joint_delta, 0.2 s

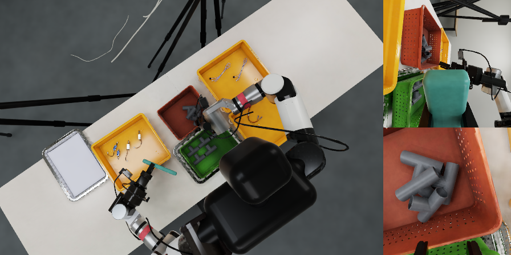R joints -89 -46 87 -105 -57 67 14, 348 -80 111, 20 0 -98, -24 -97 -5, 37. L joints -7 40 19 -80 122 82 102, 299 278 198, 56 -81 -17, 9 -15 98, 28. Camera 244 81 1271, 9 -6 -99, -58 -81 0

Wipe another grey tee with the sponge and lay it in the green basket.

R479488509578431406211501 L500500500500500500500472
